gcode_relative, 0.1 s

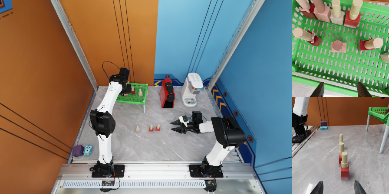R 264 -121 97, 1 100 -8, 100 -1 -3, 43. L 489 228 219, 46 6 -88, 10 -99 -1, 45. Camera -124 66 892, 64 0 -77, 0 -100 -1

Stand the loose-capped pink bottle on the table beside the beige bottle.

T1 G91 G1 X0.0 Y0.0 Z0.0 A0.0 B0.0 C0.0 S41.8
T2 G91 G1 X-1.4 Y-0.2 Z-0.5 A0.1 B0.2 C0.0 S45.2
